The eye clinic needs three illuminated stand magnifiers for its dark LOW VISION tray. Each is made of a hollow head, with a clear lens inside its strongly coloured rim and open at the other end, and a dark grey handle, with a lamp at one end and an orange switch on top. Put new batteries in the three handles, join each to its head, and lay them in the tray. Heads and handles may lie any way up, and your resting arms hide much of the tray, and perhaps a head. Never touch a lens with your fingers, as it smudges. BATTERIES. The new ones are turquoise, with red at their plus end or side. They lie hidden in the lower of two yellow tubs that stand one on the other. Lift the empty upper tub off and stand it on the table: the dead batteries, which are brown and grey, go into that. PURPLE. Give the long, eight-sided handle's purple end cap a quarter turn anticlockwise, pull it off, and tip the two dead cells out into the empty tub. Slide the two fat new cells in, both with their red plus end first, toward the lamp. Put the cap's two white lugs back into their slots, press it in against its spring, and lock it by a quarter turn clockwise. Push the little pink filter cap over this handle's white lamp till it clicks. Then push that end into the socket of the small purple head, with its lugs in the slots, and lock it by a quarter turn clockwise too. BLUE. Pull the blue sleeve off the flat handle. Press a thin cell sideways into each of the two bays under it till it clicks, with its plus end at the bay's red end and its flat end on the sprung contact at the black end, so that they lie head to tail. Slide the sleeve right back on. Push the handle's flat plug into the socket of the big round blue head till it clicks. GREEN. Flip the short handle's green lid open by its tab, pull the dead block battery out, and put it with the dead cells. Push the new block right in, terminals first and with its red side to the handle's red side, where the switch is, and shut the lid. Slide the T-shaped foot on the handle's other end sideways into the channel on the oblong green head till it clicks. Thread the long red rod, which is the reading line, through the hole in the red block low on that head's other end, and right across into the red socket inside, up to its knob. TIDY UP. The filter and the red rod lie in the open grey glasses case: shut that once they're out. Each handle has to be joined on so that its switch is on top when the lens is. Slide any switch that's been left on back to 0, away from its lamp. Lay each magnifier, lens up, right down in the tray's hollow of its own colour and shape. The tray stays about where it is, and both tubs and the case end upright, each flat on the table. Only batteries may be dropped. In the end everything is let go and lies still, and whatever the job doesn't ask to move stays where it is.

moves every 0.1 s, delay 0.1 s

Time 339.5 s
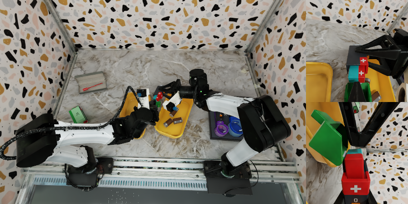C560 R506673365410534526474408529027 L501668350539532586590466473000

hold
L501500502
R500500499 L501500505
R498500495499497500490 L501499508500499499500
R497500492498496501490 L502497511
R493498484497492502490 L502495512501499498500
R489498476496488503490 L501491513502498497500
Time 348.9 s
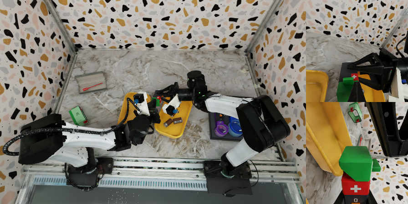C560 R503674360408535518472409531027 L501661347536513593588461472000

R509493521505508500490 L493522492497500507500
R508493521505508500490 L493522492497500507500
R507494519504508500490 L494519494497500506500
R504493515504506500490 L496511497498499504500
R502494510503504500490 L498505499
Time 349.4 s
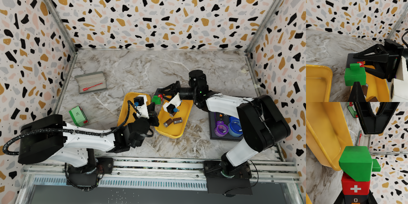C560 R505674363409536523472409531027 L500666345535517592590465472000

R500494507502502501490 L499502500
R499494504
R499494503
R499496501
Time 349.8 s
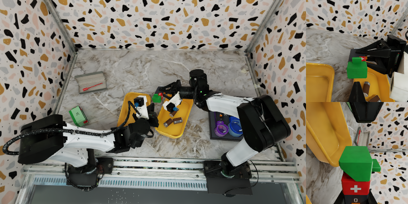C560 R506673365410535526473408530027 L499667345534518592590466473000

R499498500
hold
hold
hold
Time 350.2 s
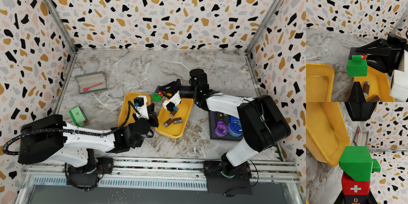C560 R506673365410535527474408530027 L499667345534518592590466473000

L488508501496499504540
L476516501493497507540
L453520500488494510540
L434523500484491511535
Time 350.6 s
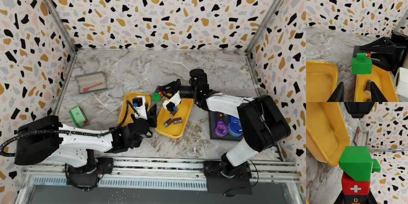C560 R506673365410535527474408530027 L496668345532522592592468476042

L422524497480488511528
L418528492477486511511
L420533488474486512500
L422535485473487512500
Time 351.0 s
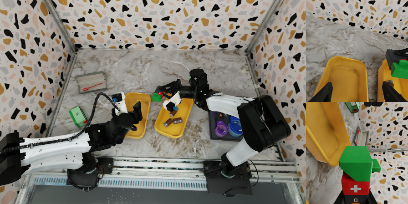C560 R506673365410535527474408530027 L472668347517535592595469494073

L427532485473488511500
L432526486474490509500
L435519489476491507500
L438514492477493506500
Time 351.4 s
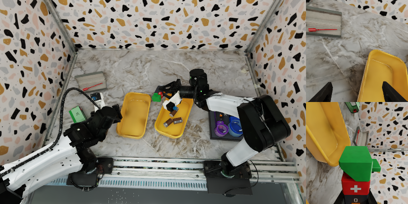C560 R506673365410535527474408530027 L446675347496554584595478519073

L437511495480493506500
L436507498482493505500
L437505500485492505500
L438504503487491505500
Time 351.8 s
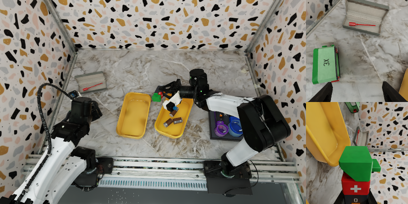C560 R506673365410535527474408530027 L419679346473568568589489545073

L454508507491494503500
L465509511496496502500
L483507511500499501500
L493507509501501500500
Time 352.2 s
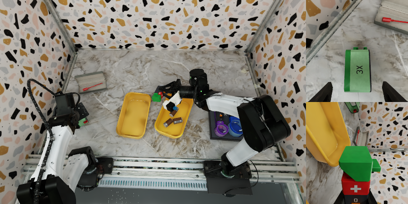C560 R506673365410534527474408530027 L403686345463577552581500558073

L498504506
L499504505
L500501505
L500500504
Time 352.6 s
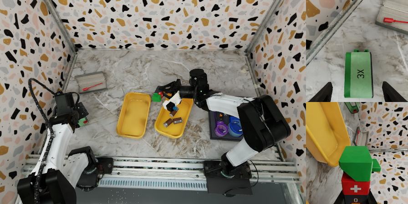C560 R506673365410534526474408530027 L402687346463577552582501558073

L500501504
L500501504
L500501503
hold
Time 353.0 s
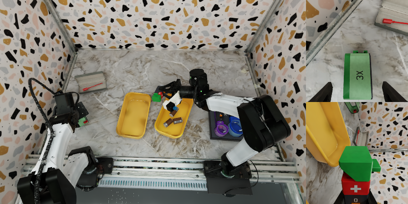C560 R506673365410534526474408530027 L402687347463577553582500557073

hold
hold
hold
hold
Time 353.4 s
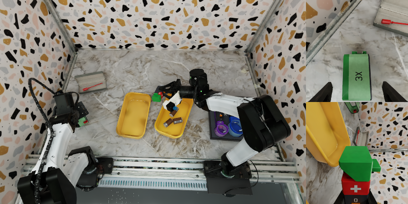C560 R506673365410534526474408530027 L402687347464576554582499557073

hold
L497499506502501501500
L494498513504502501500
L489502520505502502500
L486505525506502502500
L487513523505501502500
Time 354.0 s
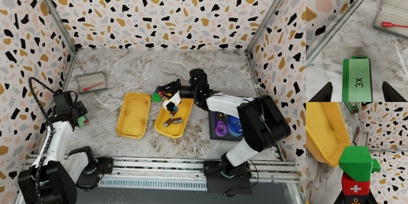C560 R506673365410534526474408530027 L400689350464576554583499556073

L489517520505500502500
L493518514504500501500
L495517509503500501500
L497510505502500500500
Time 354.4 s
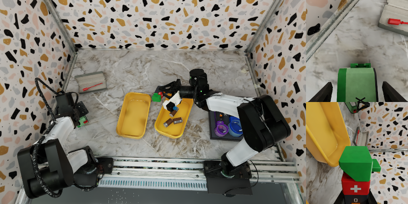C560 R506673365410534526474408530027 L398697353464577553582499557073

L498506503501500500500
L499501503
L499500503
hold
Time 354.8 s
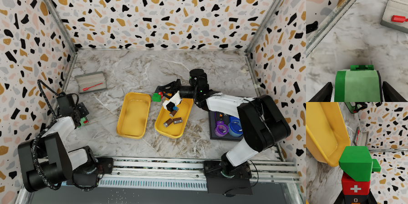C560 R506673365410534526474408530027 L397700354464577553582499557073

hold
hold
hold
R501504500491503500490 L500499501500500500468
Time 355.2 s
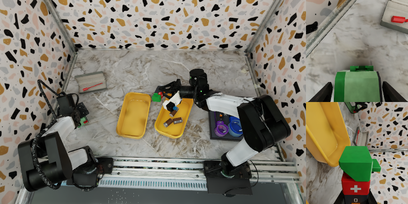C560 R506673365410534526474408530027 L397700354464576554582499557073

R502507499481505500490 L500499500500500500468
R502511501468510501490 L501500500499500500483
R503514501457513502490 L501501499499500500487
R503517502451516502490 L501499496498500500487
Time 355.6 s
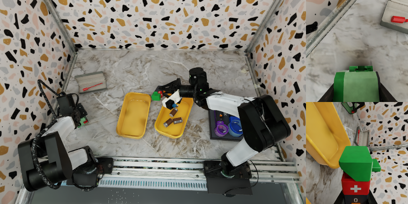C560 R506672366410536525478413544027 L397700354464576554582499557055

R504521503447518501490 L502498494496500500487
R506522502445519500490 L505489494495503504490
R507522502445520500490 L507480494494505509490
R508521501446521500490 L516470500495512519490
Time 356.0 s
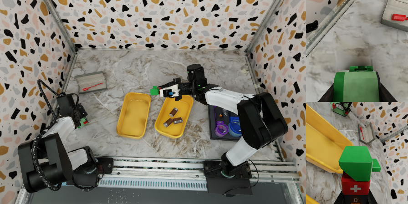C560 R505674368412542522491440579027 L398700353464577552583501556055

R508521499446521499490 L524462510497519527490
R508520498446522499490 L534461516498525533490
R508518497446522498490 L537463517498527536490
R509518496446523498490 L540465517498528538490
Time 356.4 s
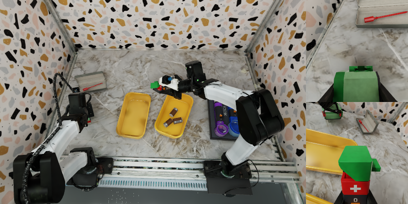C560 R506675369414548518510481598027 L410692355462570561592521532055

R509518495446523497490 L541465517499529538490
R510518494447524497490 L543463518500530538490
R509516492447525496490 L545461521501530537490
R510515491448525496490 L548461523502530536490
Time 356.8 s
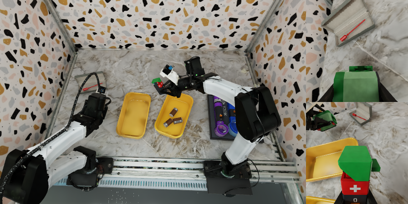C560 R507677370417554513531526591027 L428687358467560573585553495055

R510514491448526495490 L550461523502531536490
R511514491448526494490 L553462522503531535490
R511513490448526494490 L556463522503532535490
R511512489449527493490 L561464521503532535490
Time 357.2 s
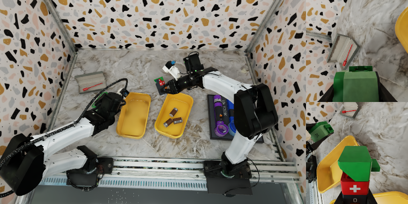C560 R509677369420559508551560562027 L446682362479552583554577465055

R511511488449527493490 L564466521503533535490
R511510487450528492490 L567468520502534534490
R512509487450528491490 L568470518502534534490
R512509486450528491490 L570471517501535534490
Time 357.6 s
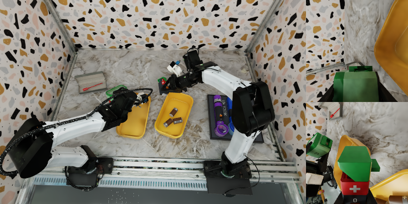C560 R510677369423564502563576516027 L466677366494548587508587452055

R513508485450528490490 L573473515500536533490
R513508484450529489490 L572475514499537533490
R513506482450529488490 L571478512498537533490
R513505482450529488490 L565480510498533530490
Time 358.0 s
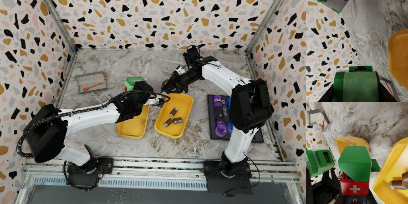C560 R512676368426567496565569468027 L488671371510549586463582457055

R513504481450529487490 L561480509498530526490
R513504480450529486490 L544482506500520517490
R513503479449529486490 L531484504501513510490
R513502479451529485490 L516489499501506504490
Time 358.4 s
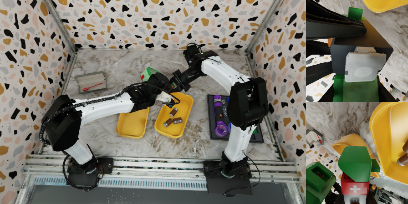C560 R514674366429570489554543428027 L505667374521554582435570471055

R513501479452528485490 L510491497501502501490
R512501481458524487490 L509490491
R510501483464519489490 L510488486
R508504485474512493490 L511487485501500497490
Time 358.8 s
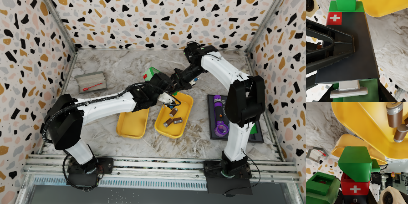C560 R516671365432571483535511407027 L507667373522555581431567473055

R507506487482506495490 L509485487502499496490
R506507489487503497490 L506484492502498496490
R505507491490502498490 L506484494502498496490
R504507491491501498490 L505483496502499495490
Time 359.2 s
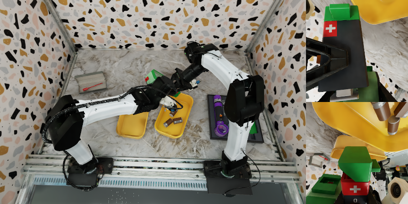C560 R516671364433571480529500404027 L508668370521556580430566473055

R504507491491501498490 L506482497503499495490
R504507491492500498490 L506482497503499495490
R504507491492500499490 L506482498503499495490
R503506492492500499490 L505483498503500495490
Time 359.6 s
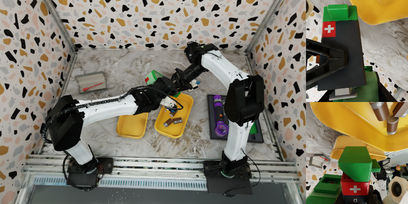C560 R517671363433571479528499404027 L508668369521556580430565472055

R502505493494500499490 L504484500503500495490
R501503494496500500490 L502488500502500496490
R501500496 L501491501501500497490
R501500496 L500495502
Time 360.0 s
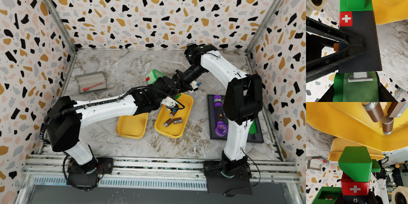C560 R517672362433570476527494404027 L510665369523554581432568474055

R501500497
R501501498
R501501498
R501501498
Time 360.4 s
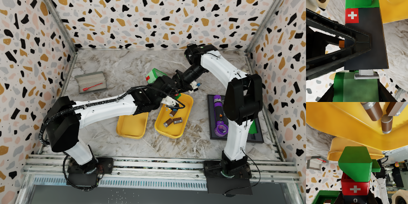C560 R517672362433570476527493404027 L510664369523553581432569474055

hold
hold
hold
hold
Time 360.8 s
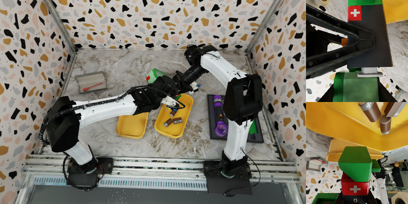C560 R517673361433570475527492404027 L510664369524554581433569474055

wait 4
R500498501
hold
L500501497
L499502494500499500490
L499502493
L498502492
L498504493
L496506495
L495507497499498502490
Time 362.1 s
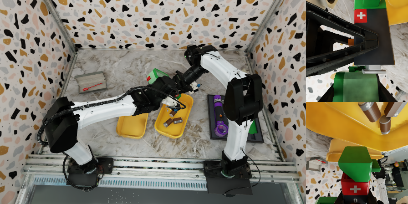C560 R517673361433570475527492404027 L511662367525553581434571475055

L494507497499498502490
L494507496499498503490
L494507496499498503490
L496506494499498503490
L497506492499498503490
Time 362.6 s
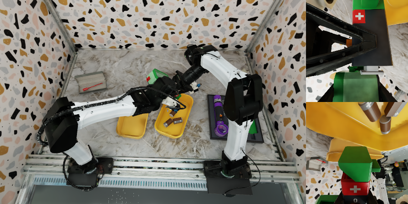C560 R517673361433570475527492404027 L511663367525553581434571474055

L497505492
L497505493499499502490
L496505495
L496505495
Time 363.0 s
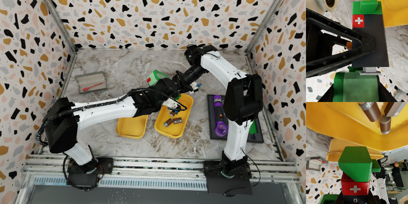C560 R517673361433570475527492404027 L511663366524553581434571474055

L496506496
L496506497499499503490
L496506497499499503490
L496506497499499503490
L496506497
L497505498
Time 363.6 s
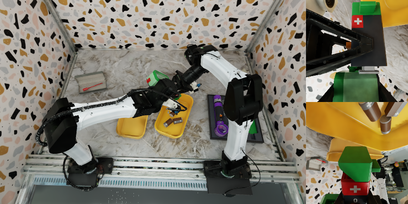C560 R517673361433570475527492404027 L511663365524553581434570474055

L498504498
hold
hold
hold
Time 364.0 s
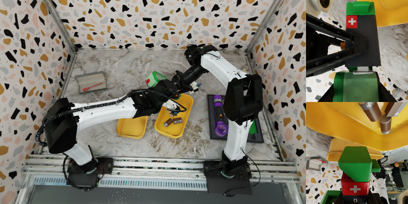C560 R517673361433570475527492404027 L510664365522554581433569473055

hold
L501500499
L501499499501500500490
L502499499
L502499498
L503499499
L502499499
L502499500
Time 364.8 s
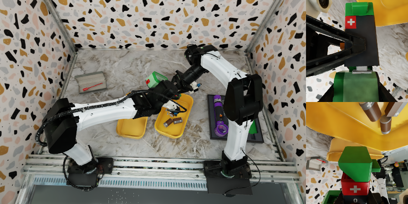C560 R517673362433570475527492404027 L510664364522553582433569473055

L502500500
L502500500
L502500500
L502500500
L502500500
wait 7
L501500499
hold
L502500496
L502500495
L503500492
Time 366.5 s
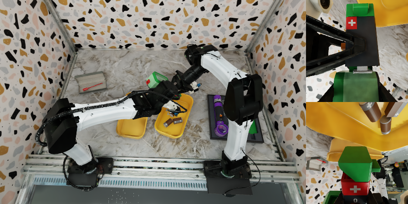C560 R517673362433570475527492404027 L510664364522553582433570473056

R500500501 L503500490
L501500491
R498499501 L501500491
R498499501 L501500491
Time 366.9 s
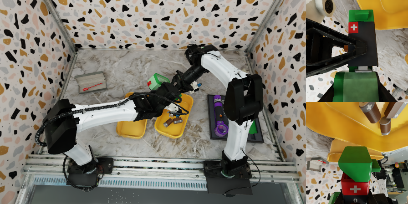C560 R518673362434571476527493404027 L512663362523552582434570474056

R498500501501500501490 L501501490
R497500502 L502502490497501501490
R497501505502500502490 L503502489497502501490
R497501507503501502490 L505503488496503501490
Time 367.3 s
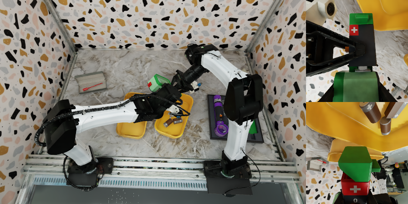C560 R518673362434571476527493404027 L512663360522551583435571474056

R496501508503501502490 L506503487496504501490
R496500510504501502490 L507503487496505501490
R495500510504501503490 L508503488495505501490
R495500512505501503490 L509504487495506500490
